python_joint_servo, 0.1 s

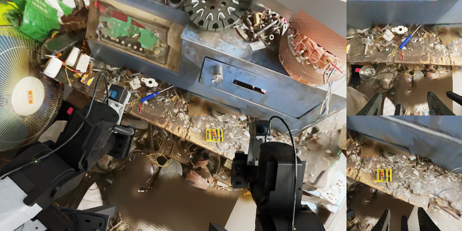R joints 11 51 34 -38 2 1, 239 -190 118, 57 7 -82, 15 -99 2, 40. L joints -29 62 42 -36 -9 -13, 259 118 138, 57 -13 -81, -23 -97 0, 63. Camera 135 -30 708, 28 5 -96, 16 -99 0
right.servo_j([0.190, 0.889, 0.588, -0.666, 0.036, 0.020])
right.gripper.move(0.040)
left.servo_j([-0.506, 1.075, 0.737, -0.628, -0.162, -0.228])
left.gripper.move(0.063)

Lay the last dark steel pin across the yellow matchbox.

right.servo_j([0.138, 0.862, 0.621, -0.707, -0.024, -0.037])
left.gripper.move(0.064)
